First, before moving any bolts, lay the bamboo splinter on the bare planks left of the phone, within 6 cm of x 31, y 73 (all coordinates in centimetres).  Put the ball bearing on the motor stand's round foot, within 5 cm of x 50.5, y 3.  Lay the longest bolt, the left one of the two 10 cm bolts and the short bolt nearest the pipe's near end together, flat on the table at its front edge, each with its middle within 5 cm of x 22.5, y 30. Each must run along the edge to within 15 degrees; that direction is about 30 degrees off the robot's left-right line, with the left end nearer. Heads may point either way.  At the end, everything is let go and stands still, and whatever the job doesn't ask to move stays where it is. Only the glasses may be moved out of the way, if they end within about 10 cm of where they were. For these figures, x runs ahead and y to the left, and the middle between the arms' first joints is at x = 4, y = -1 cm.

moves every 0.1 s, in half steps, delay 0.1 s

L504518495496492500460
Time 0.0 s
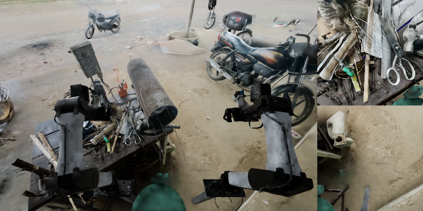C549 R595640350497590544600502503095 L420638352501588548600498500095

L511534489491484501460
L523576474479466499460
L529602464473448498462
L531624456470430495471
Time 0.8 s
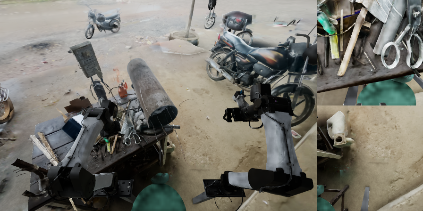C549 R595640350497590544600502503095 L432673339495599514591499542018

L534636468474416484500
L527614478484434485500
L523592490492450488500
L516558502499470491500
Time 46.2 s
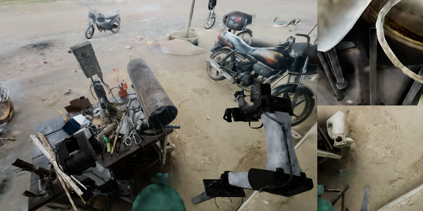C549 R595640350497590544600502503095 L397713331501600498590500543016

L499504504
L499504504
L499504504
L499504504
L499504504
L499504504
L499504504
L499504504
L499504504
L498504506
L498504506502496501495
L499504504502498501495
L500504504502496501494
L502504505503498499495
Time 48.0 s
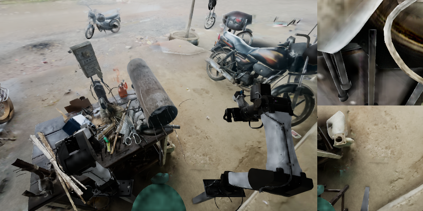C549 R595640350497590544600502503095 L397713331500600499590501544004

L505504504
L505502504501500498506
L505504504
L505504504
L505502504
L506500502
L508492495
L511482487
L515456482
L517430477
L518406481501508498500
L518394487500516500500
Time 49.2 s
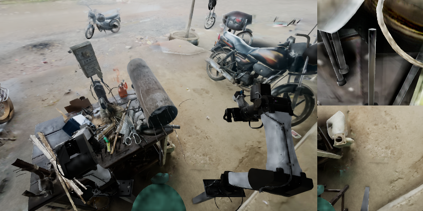C549 R595640350497590544600502503095 L399707329500600500590500544004

L531412490500540500500
L548438486498562499500
L567462480494582498500
L572474480494592498500
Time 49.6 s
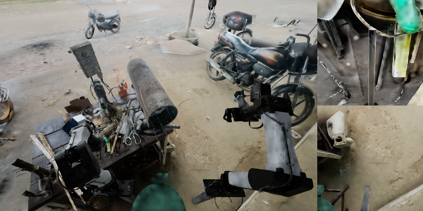C549 R595640350497590544600502503095 L403698330500600502597500523004

L572482478496598500500
L571484476496600500500
L570484479497600501500
L567484482497600501500
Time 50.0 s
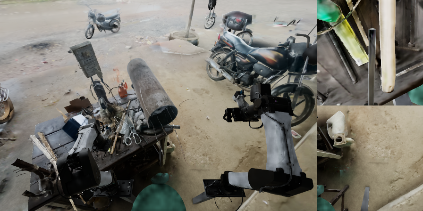C549 R595640350497590544600502503095 L415697329501600501597500475004

L565484482497600501500
L565486480497600501500
L561488480499596502500
L557492479499592502500
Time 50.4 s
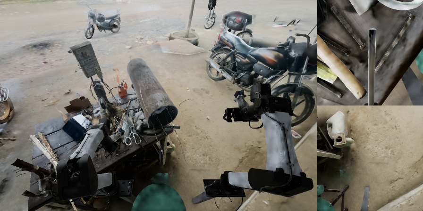C549 R595640350497590544600502503095 L426697328501600501574500432004

L541506481499572502500
L527518485497552501500
L512520492499532502500
L504514500502518501500
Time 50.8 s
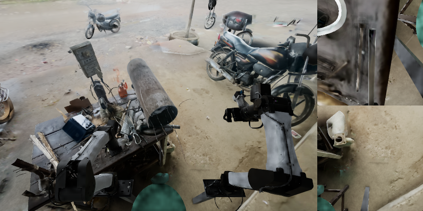C549 R595640350497590544600502503095 L431700325501600498551498414004

L501506503504512501500
L501498503502508501500
L500494500502508501500
L501492498501506503500
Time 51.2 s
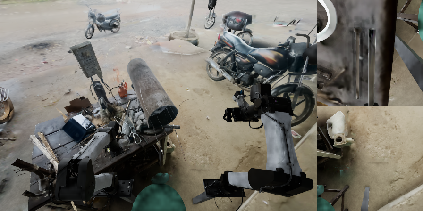C549 R595640350497590544600502503095 L431702326501600500549499413004

L501492498499506502500
L501492496
L500492496
L500492496
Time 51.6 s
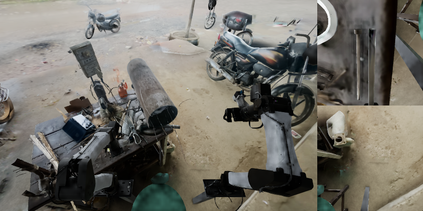C549 R595640350497590544600502503095 L431702326501600500548499412004

L499492497
L498492499
L499492504
L498492506
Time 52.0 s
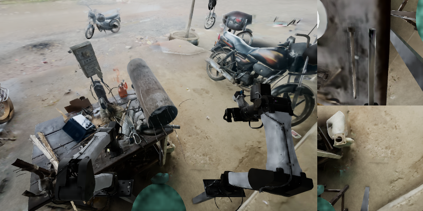C549 R595640350497590544600502503095 L431702325500600498547498412004

L500494506
L500498504
hold
hold
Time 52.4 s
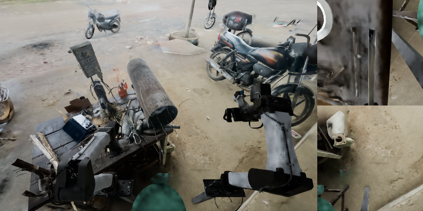C549 R595640350497590544600502503095 L431701325500600499547499412004

hold
L499508502
L499518502
L499536502
L499556502
L500564496
L499558497
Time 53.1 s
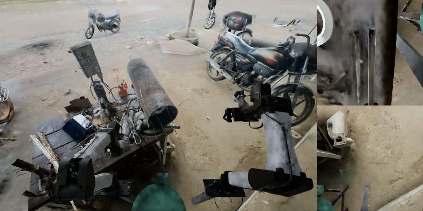C549 R595640350497590544600502503095 L431706326500600499547499412004

L499544504
L499536504
L498530499500500500508
L498524495
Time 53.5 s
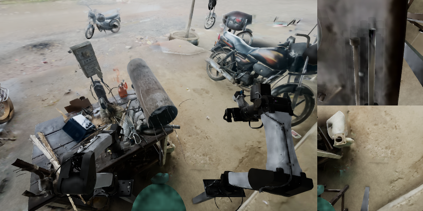C549 R595640350497590544600502503095 L431710327500600500547500412004

L499520491498500499514
L500518489498500499507
L499518487
L500514489
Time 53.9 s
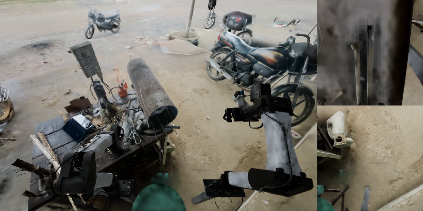C549 R595640350497590544600502503095 L431712326500600501547501412012

L500508496
L500504496
hold
L501500498498500499505
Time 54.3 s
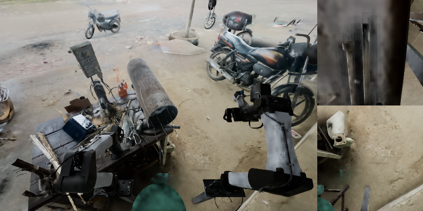C549 R595640350497590544600502503095 L431712326500600500546500411012

L501500498498500499505
hold
hold
hold
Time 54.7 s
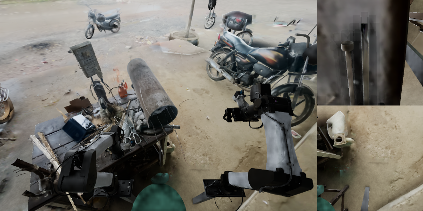C549 R595640350497590544600502503095 L431713326500600499546500411016

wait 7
L501496503
L500492504
L500474506
L501454509
L500428513503492499500
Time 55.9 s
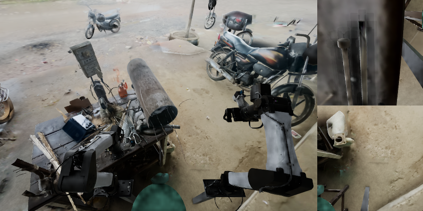C549 R595640350497590544600502503095 L431710326500600498546498411016

L498410512503486499500
L493420519502462501500
L490440522498440499500
L486464527496418499500
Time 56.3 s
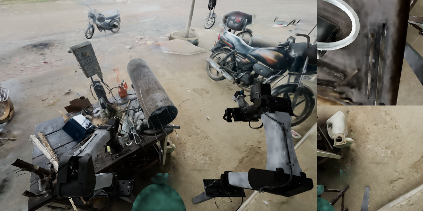C549 R595640350497590544600502503095 L431698331500600502556502417016

L483478534494404498500
L481482544496396499500
L481482551500392500500
L483484551502394501500
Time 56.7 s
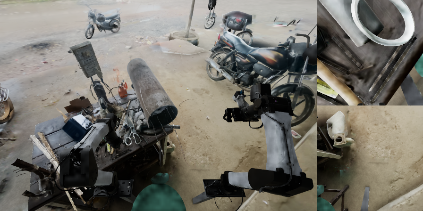C549 R595640350497590544600502503095 L428695337501600499587499450016

L484488549501398503500
L488506538501418503500
L489522528501438503500
L492528516504460501500
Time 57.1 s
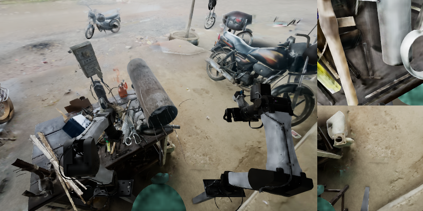C549 R595640350497590544600502503095 L426696342501600497599499488016

L493526512506476502500
L495520509504486501500
L495514507504490501500
L495510507503492503500
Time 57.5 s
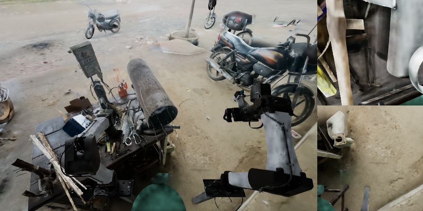C549 R595640350497590544600502503095 L426698343501600498600499496016

L496508505503494503500
L497508503
L496508500
L496506500
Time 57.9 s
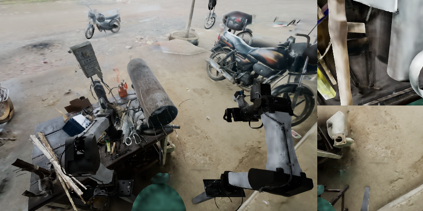C549 R595640350497590544600502503095 L426699344501600499600499498016

L497502501
L497500501
hold
hold
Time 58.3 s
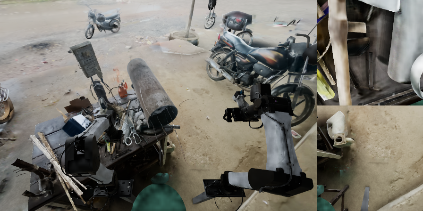C549 R595640350497590544600502503095 L426699344501600499600499499016

hold
L499512497
L500524494500498500500
L502540494
L501544498
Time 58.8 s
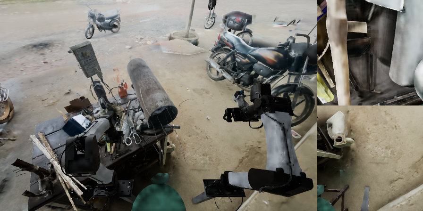C549 R595640350497590544600502503095 L426702342501600499600499500016

L500536504
L501532509
L500526513
L501526509
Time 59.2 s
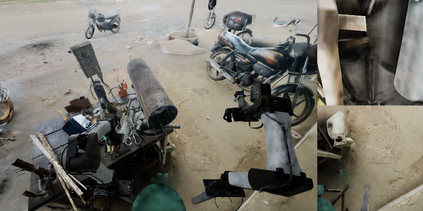C549 R595640350497590544600502503095 L426708342501600499600499500016

L501522509
L502518507
L500516504
L500518504
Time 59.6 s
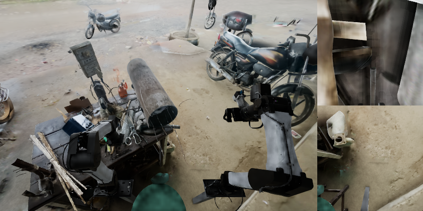C549 R595640350497590544600502503095 L426711342501600499600499501016

L501520503
L501514503
L500508504
L500504504
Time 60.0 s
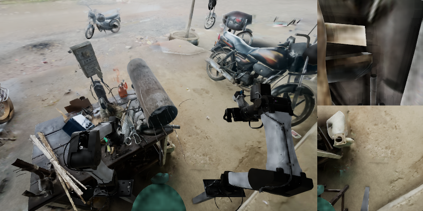C549 R595640350497590544600502503095 L426713342501600499600499501016

L500504504
L500504504
L500504504
L500504504
L500504504
L500504504
L500504504
L500504504
L500504504
L500504504
L500504504500500500495
L500504504500500500495
L502504505500500500494
L503504503501500498495
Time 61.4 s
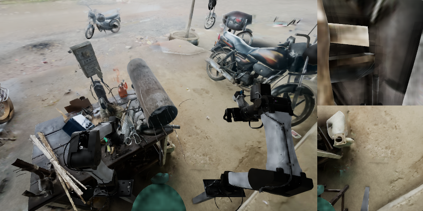C549 R595640350497590544600502503095 L425713342500600499600501501010

L503502503501500498495
L506502502499500497495
L506502502
L506502502
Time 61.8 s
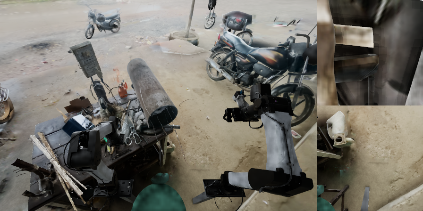C549 R595640350497590544600502503095 L425713342499600499600501501004

L504502501
L504502500
L504502500501500498506
L504502500
L504502500
L503500499
L503490497
L503480493
L504454491
L503426486
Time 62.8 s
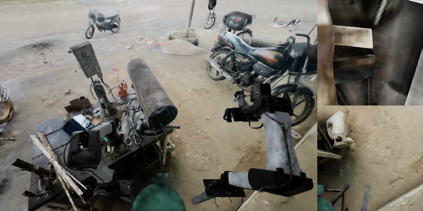C549 R595640350497590544600502503095 L425713342500600499600500501004

L503410486503516499500
L500404489504530501500
L501430479499556502500
L503454469497574503500
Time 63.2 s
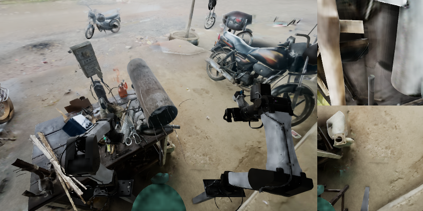C549 R595640350497590544600502503095 L426703342501600501600499492004

L505470463497588503500
L504472465499596502500
L505476463501602503500
L506480462499604502500
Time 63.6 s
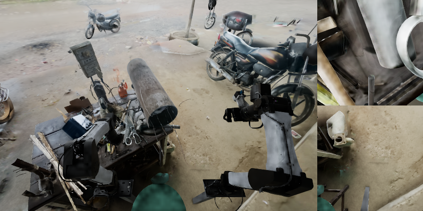C549 R595640350497590544600502503095 L427701339501600500588499453004

L507486464499600502500
L506488466499596502500
L504502472499576502500
L504514478501558503500
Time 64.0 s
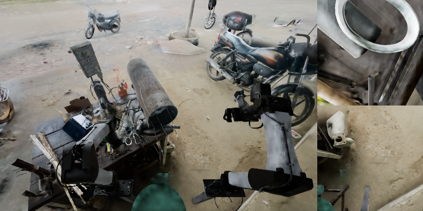C549 R595640350497590544600502503095 L428701335501600499561498420004

L501516485501538503500
L500512496504524501500
L497500501506514502500
L497496501504510501500
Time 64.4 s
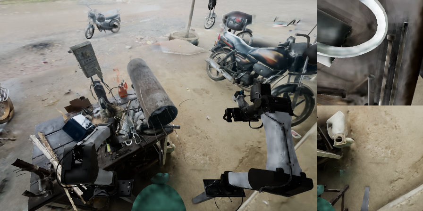C549 R595640350497590544600502503095 L428705334501600499549498413004

L499494497501506503500
L500492496501506503500
L498492493
L498492493
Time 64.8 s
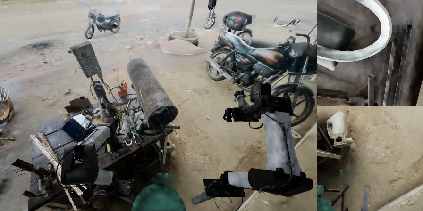C549 R595640350497590544600502503095 L428705334501600500548499413004

L498492493
L498492493
L498492493
L498494495
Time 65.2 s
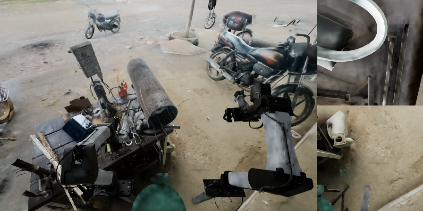C549 R595640350497590544600502503095 L428705334501600500547500412004

L497498497
hold
hold
hold
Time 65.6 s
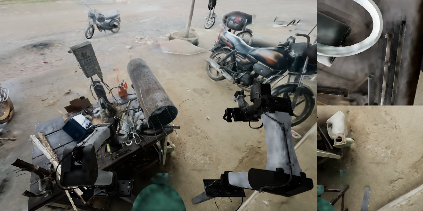C549 R595640350497590544600502503095 L428704333500600499547500411004

hold
L500508500
L500518500
L500532500
L500540506
L500540511
L499536515
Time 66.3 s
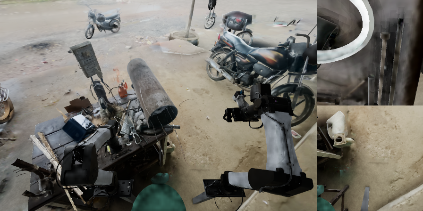C549 R595640350497590544600502503095 L428709332500600498546498411004

L499526515504500500508
L499518515
L500512513504500500514
L500508511503500499507
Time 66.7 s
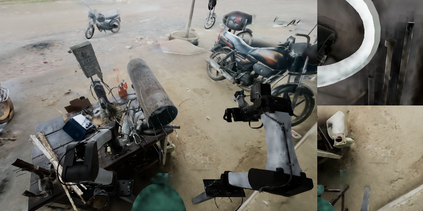C549 R595640350497590544600502503095 L428711333500600499546499411009

L500508506
L500508504
L500508504
L501506503
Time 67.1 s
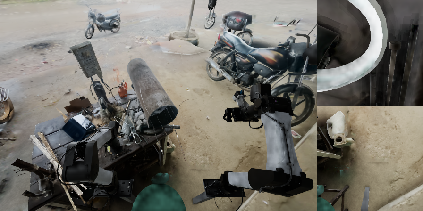C549 R595640350497590544600502503095 L428712333500600500546500411012

L501504503
L501502503500498500506
L502500501500498500506
hold
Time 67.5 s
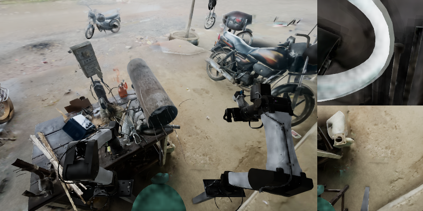C549 R595640350497590544600502503095 L428712333500600500546500411017

hold
hold
hold
hold
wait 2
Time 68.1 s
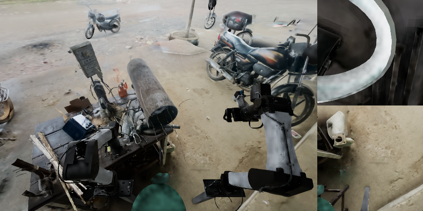C549 R595640350497590544600502503095 L428712333500600500547500412017

hold
L500498500
L499494502
L499478502
L500464504
